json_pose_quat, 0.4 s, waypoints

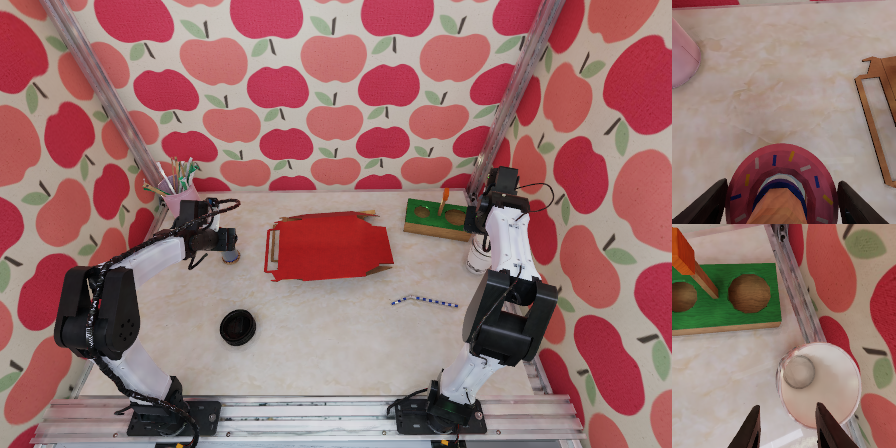R 408 -465 193, 48 -26 -84, -33 -94 11, 37. L 456 271 104, 65 -5 -76, -8 -100 0, 73. Camera -139 -82 861, 65 1 -76, -1 -100 -2
{"right": {"position": [0.408, -0.465, 0.193], "rotation": [0.098, 0.947, -0.148, 0.267], "gripper": 0.037}, "left": {"position": [0.456, 0.271, 0.104], "rotation": [0.014, 0.937, -0.037, 0.346], "gripper": 0.073}}

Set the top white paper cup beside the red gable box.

{"right": {"position": [0.419, -0.466, 0.146], "rotation": [0.100, 0.947, -0.153, 0.264], "gripper": 0.036}, "left": {"position": [0.456, 0.270, 0.104], "gripper": 0.069}}
